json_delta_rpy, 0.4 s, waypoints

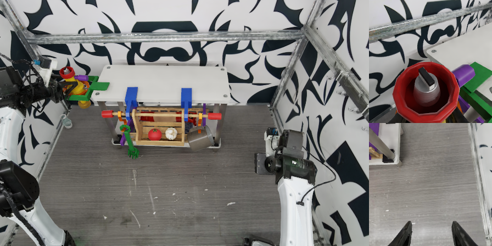R 264 -357 216, 56 -2 -83, -6 -100 -1, 53. L 517 331 371, 76 -60 -25, -63 -78 -5, 40. Camera -110 -83 889, 63 0 -77, -1 -100 -1

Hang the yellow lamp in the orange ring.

{"right": {"position": {"x": -0.2, "y": -0.6, "z": -0.2}, "rotation": {"roll": -0.2, "pitch": 0.1, "yaw": -0.1}}, "left": {"position": {"x": 0.0, "y": 2.0, "z": -14.0}, "rotation": {"roll": -0.9, "pitch": 2.5, "yaw": 0.1}, "grip": 0.71}}
